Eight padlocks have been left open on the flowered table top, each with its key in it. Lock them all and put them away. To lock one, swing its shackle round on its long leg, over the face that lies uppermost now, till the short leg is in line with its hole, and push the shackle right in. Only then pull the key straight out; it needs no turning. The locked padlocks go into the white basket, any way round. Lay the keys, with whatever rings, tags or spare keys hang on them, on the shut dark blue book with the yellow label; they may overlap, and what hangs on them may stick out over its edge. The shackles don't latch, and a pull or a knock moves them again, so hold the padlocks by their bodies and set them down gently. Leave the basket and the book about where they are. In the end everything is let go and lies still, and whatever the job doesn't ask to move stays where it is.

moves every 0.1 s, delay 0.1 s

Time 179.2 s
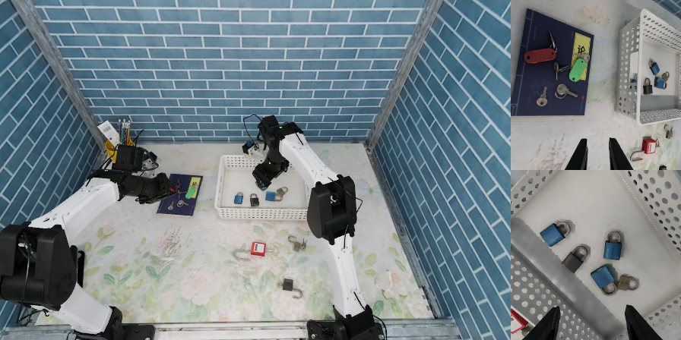C550 R512689388484598508562504579066 L439679373546579541586449502021

R480477435511475505500 L533472406494523492500
R478483441512476506500 L531475410493521493500
R479490441510476506500 L528479414493518494500
R480500448509478505500 L520486431493513495500
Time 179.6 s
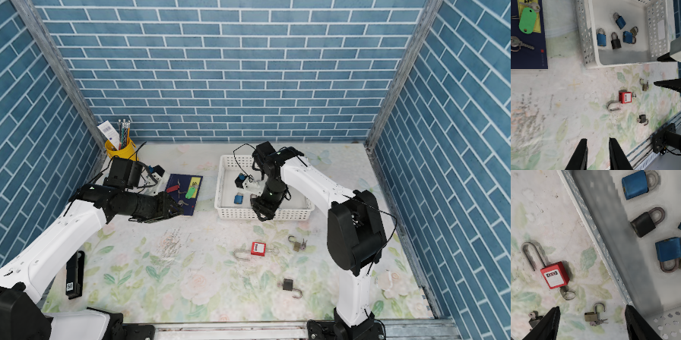C550 R510688363483599502544505590066 L449669351557576531582444487021

R481507455509480506500 L514492444493509496500
R483519476509484506500 L506498465493504497500
R484528493509486507500 L502502478494502498500
R483526510510490508500 L500504486495501499500
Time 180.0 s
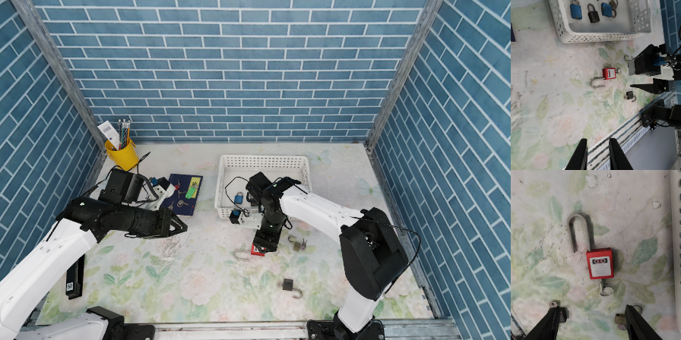C550 R509698342485599496525508596066 L454665337562575523579441481021

R483522517511491508500 L500503488496501499500
R482510519510493507500 L500502489497501498500
R483501519509495507500 L500502490497501498500
R484493517508496506500 L500501491498501499500
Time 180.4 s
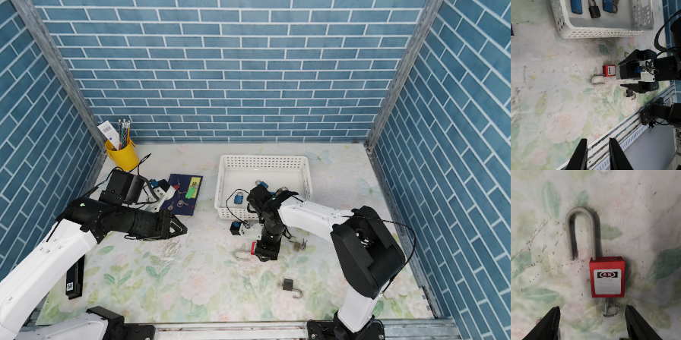C550 R509706343482598497520506598066 L454666336562576522579441482021

R486492515508497506500 L500499495
R488492513507497505500 L500499497
R488492512506497504500
R490492510505498504500
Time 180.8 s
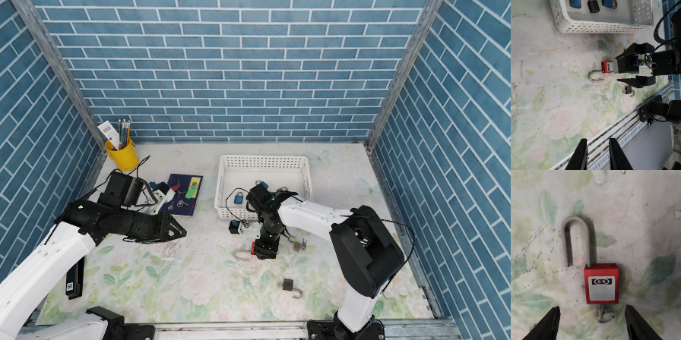C550 R507706344480598500519504598066 L454666334563575521578440482021

R492493508504498503500
R493493507503499502500
R495494506503500502500
R497495504
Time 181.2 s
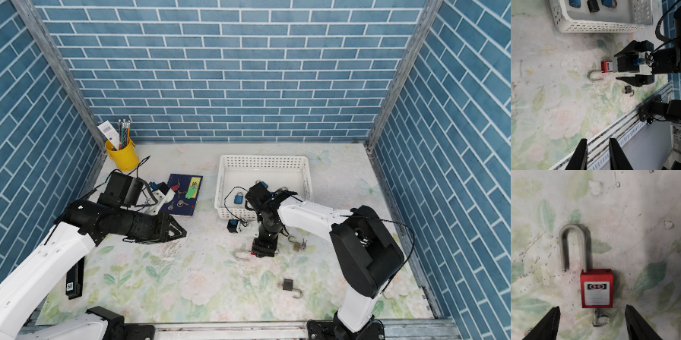C550 R506705346478598502517502598066 L454666334563575520578440482021

R500498501
hold
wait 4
R501507500500500500500
R502516500500499500500
